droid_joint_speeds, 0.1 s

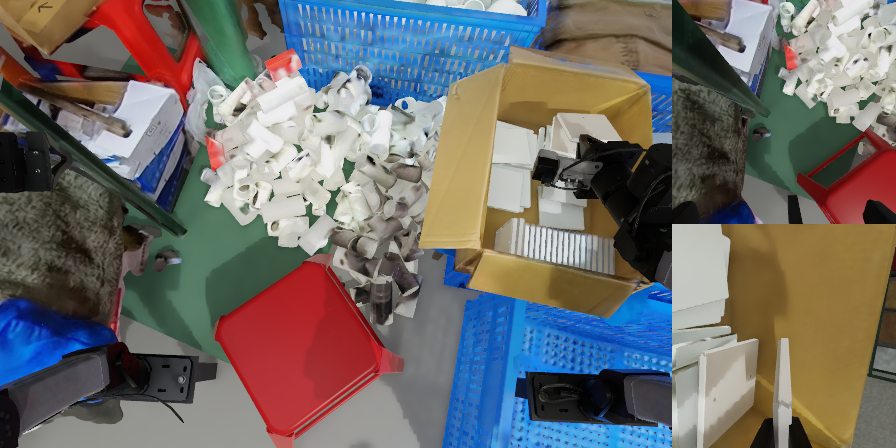R joints 2 83 38 19 -1 -90, 420 -374 137, 89 6 -45, 45 0 90, 9. L joints 13 76 99 -83 7 11, 277 447 311, 50 0 -87, 2 -100 1, 92. Camera 46 27 794, 31 3 -95, 4 -100 -2

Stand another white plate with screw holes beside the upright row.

[0.00, 0.00, 0.00, 0.02, 0.00, 0.00, 1.00, 0.00, 0.00, 0.00, 0.00, 0.00, 0.00, 0.00]
